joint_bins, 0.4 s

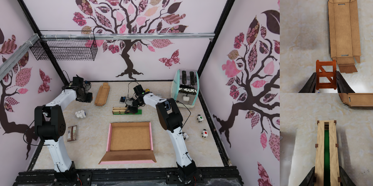R joints 27 135 101 -31 -40 -53, 429 26 33, 1 72 -70, 100 -3 -1, 39. L joints 1 116 90 -37 3 8, 493 295 90, 47 -5 -88, -14 -99 -2, 34. Camera -143 -54 879, 65 -2 -76, -3 -100 0

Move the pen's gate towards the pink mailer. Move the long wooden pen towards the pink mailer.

128 130 126 132 129 127 54 124 122 121 129 132 135 60
